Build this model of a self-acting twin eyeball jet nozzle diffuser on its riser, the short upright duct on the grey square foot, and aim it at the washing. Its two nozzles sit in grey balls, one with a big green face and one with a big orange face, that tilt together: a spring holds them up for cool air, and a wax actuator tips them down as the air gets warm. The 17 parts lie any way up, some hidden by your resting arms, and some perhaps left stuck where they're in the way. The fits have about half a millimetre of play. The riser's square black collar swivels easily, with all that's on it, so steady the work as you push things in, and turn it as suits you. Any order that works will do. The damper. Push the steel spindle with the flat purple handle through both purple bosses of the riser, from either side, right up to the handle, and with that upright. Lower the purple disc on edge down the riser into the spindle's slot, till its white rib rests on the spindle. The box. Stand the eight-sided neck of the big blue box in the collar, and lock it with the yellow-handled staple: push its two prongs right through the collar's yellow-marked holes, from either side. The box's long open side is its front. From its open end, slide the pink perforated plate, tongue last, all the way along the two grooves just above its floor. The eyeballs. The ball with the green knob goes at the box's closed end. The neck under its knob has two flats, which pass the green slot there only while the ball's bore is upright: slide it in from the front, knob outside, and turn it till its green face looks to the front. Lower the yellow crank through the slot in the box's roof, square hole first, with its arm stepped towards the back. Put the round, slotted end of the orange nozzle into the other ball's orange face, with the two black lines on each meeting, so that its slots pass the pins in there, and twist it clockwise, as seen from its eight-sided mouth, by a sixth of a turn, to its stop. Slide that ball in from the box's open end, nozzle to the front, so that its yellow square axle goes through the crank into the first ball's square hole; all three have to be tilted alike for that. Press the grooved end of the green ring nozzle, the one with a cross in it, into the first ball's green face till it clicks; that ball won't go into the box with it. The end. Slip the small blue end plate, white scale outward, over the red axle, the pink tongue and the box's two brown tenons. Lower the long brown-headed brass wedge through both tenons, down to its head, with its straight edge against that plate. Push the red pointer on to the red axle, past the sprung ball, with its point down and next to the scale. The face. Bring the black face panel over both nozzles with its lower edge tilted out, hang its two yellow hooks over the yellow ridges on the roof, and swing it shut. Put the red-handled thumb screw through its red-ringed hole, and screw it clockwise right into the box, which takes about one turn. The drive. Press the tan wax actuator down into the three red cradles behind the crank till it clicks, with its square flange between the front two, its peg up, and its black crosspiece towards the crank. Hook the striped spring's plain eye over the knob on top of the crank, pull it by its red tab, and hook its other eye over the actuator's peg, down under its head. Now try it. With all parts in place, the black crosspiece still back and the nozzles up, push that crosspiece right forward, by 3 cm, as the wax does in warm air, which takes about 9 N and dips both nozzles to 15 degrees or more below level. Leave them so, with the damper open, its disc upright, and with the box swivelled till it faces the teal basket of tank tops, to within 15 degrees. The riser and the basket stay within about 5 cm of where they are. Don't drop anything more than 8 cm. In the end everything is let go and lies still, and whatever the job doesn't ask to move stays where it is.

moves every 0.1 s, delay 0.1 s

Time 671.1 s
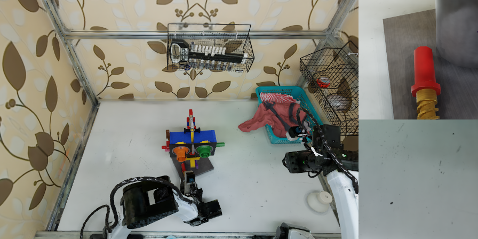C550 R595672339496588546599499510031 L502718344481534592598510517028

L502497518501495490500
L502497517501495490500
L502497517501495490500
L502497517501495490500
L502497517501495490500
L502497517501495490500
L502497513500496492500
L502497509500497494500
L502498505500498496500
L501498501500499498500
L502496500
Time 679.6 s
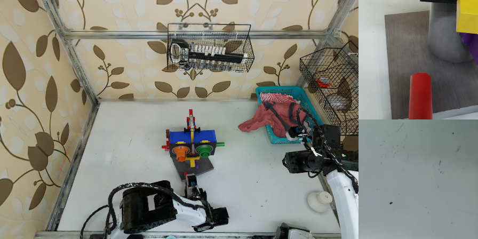C550 R596672339496589546599499510031 L505712337481537591598501520014

L499489498
L501489499
L501489499
L502489499
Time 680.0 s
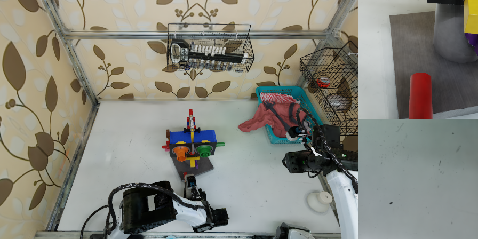C550 R596672339496589546599499510031 L504712337480536591598502521014

L502490499
L502491499
L501492500
L501493501
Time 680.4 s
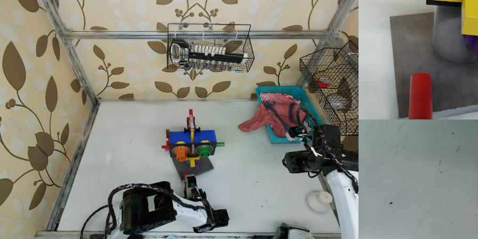C550 R596672339496589546599499510031 L504711336480536591598502521014

L501495501
L501497501
hold
hold
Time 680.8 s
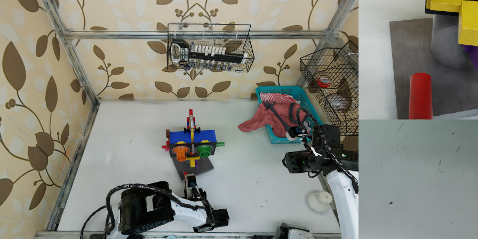C550 R596672339496589546599499510031 L505710336481535592598501521014

hold
hold
R488494495505488500509 L498489494489500500490
R475488490510476500509 L496477488478501499490
R465482485516466500505 L495468482469504498490
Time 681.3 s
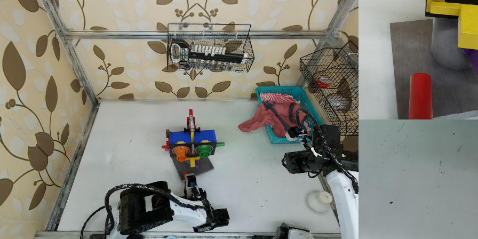C550 R595672338495588547599498514038 L505707336481538591598500521014

R459478483519460500500 L493467478464507498490
R456479483520457500500 L490476475463513500490
R454481483519456500500 L488482473462518501490
R453482482520456500500 L490483472465523499490
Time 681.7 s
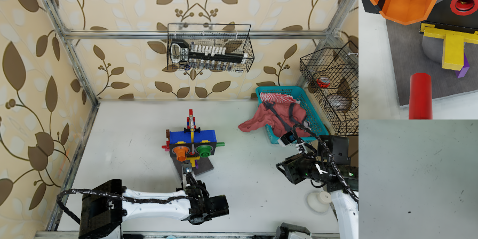C550 R585666334478578558589491546040 L504691331492562578599494514014

R453481480521456500500 L495480471468527495490
R453481479523456500500 L500478470474531492490
R453480478524456500500 L504477470478534489490
R452479478525457500500 L507476471484537487490
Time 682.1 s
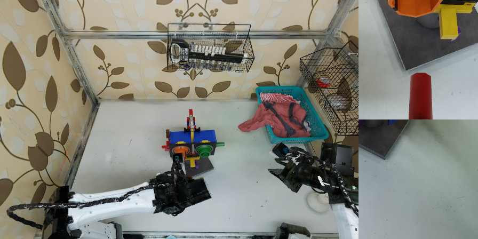C550 R574661329456566561565476573040 L499680325513579560599487495014

R453478478526457501500 L507477472488538486490
R454477478528458502500 L509479472493539485490
R456476478529460503500 L513478472497539483490
R456475478531461503500 L516475473502539482490
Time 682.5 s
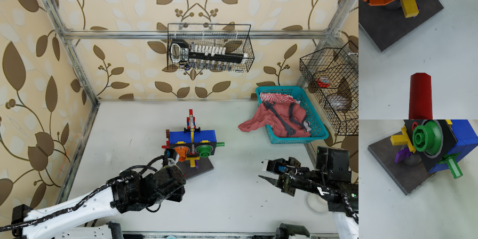C550 R561656324433553552532457584040 L495670319540580545591472468014

R457474478532462504500 L518472475506539480490
R459473479533463505500 L519469476510539479490
R461473479533464506500 L519467477513538478490
R462473479533465508500 L520464477516538478490
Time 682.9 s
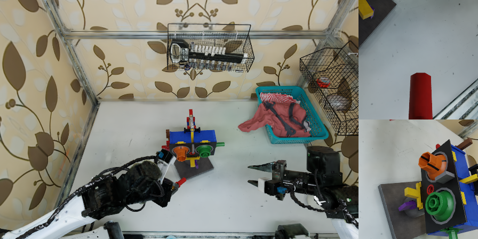C550 R548651317415539536502434575040 L494662314563569534573462443014

R463473479534466509500 L520462477519537477490
R463473479534467510500 L519460477521537477490
R464472480535468511500 L517459477524536476490
R467474483532471511500 L516460478524534478490
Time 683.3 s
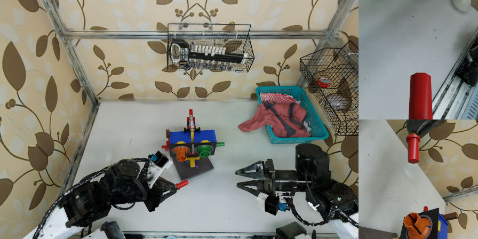C550 R537645311404525514485414549040 L493654310581553525548463421014

R470477485530473512500 L515462478524532479490
R478481487524480510500 L514467481521527482490
R485485489519485508500 L513473484517522485490
R493488491513490506500 L511479487512517488490
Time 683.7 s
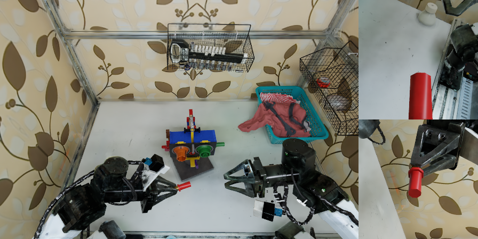C550 R527639307401515494485403521040 L494646306592537514525474407014

R497491493508494504500 L510482490509514490490
R498494494504495503500 L509486493507511491490
R499496495502496502500 L509487494505509492490
R499497495502496501500 L509488495505508493490
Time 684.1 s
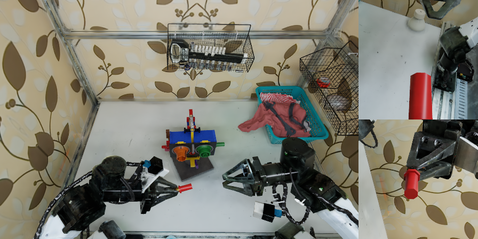C550 R526638307401512492487402514040 L495645305593535511520477405014

R499498495501497501500 L509488495505508493490
R499498496 L508489495504507494490
R500498497 L506491496503506495490
R500498498 L505493498502504496490
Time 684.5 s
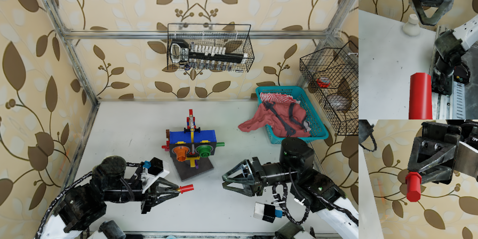C550 R526638306401512490487402513040 L496643303595530507514479403014

L504496499501503498490
L502499501
hold
hold
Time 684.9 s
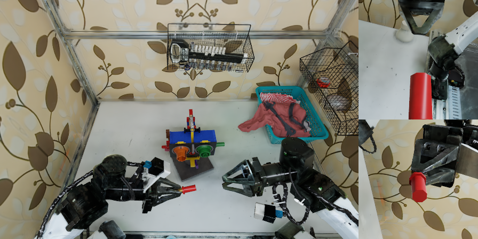C550 R526638306401512489487402513040 L497642303596528505511480403014

hold
hold
R487502499
R475503498499500498500
R465505500498502498500
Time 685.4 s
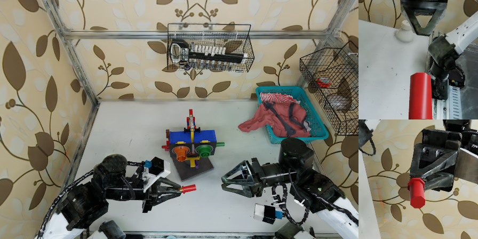C550 R524637304402511487487402512040 L497642303596528505511480403014

R461509508497506497500
R463507512498508498500
R466506512499509498500
R472504513500509499500
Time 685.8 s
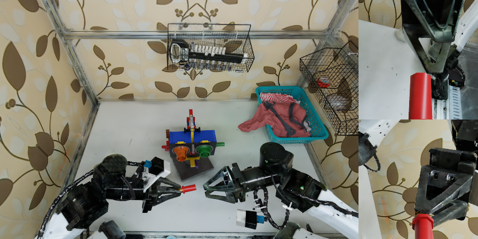C550 R511641301403515483482403515040 L497642303596528505511480403014

R477500511501508501500
R484497511501507502500
R489496510501506502500
R494496509501505502500
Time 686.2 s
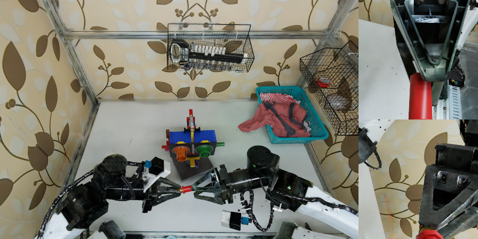C550 R505642301402516485482403516040 L497642303596529505511480403014

R496497508501504501500
R497498507501503501500
R498498506501503500500 L500498500
R498498506501503501500
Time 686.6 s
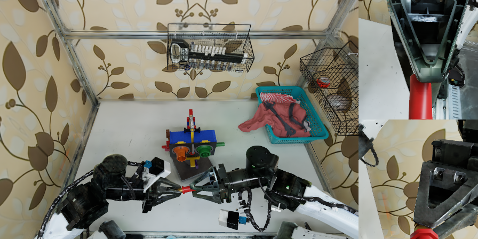C550 R504642302402515487483403516040 L497643303596529505511480403014

R498498506501503501500 L500498500
R498498505
R499499503
R500499502
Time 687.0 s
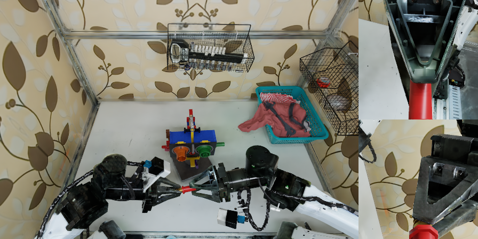C550 R504641303402515489483403515040 L497642303596529505511480403014

hold
R500499500500500500460
R500499500500500500460
R500499500500500500482
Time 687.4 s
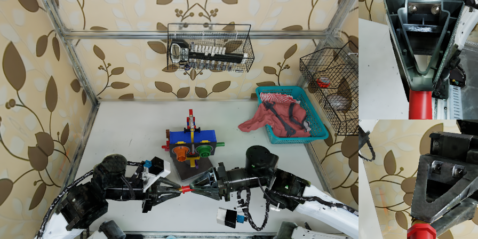C550 R504641304402515490484402515017 L497642304596529505511480403014

R500500500500500499485
R500500500500500499485
R500500500500500499485
hold
hold
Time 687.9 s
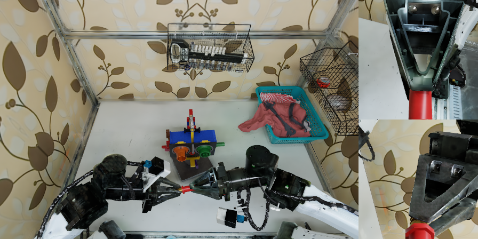C550 R504641304402515490484403515015 L497642303596529505512480403014

hold
hold
hold
L500499500500500499514
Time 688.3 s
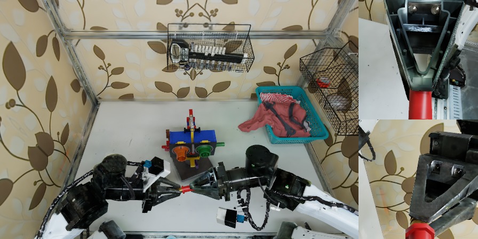C550 R504641304402515490483403516015 L497642303596529505512480403014

L500499500500500499509
L500499500500500499507
hold
L500503500
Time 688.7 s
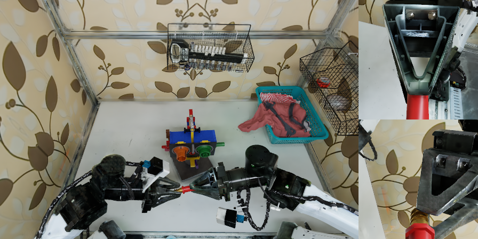C550 R504641304402516490483403516015 L497641303596528506511481402023

L500503500
L500503500
L500503500
L500503500
L500503500
L500503500
L500503500
L501503500
L501503500
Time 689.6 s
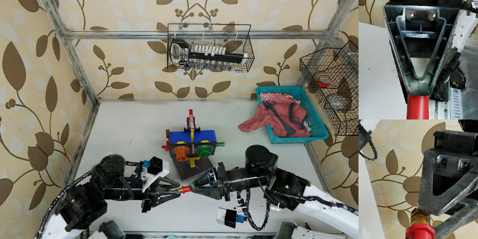C550 R504641304402516490483403516015 L497641303596527506511481403023

L501503500
L501503500
L500502500
hold
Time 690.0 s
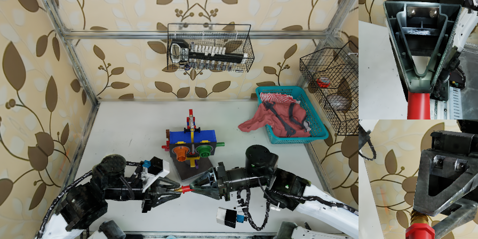C550 R504641304402516490483403515015 L497642303596528505511480403023

hold
L491497499
R500500500 L481495499
L475493498500500501500
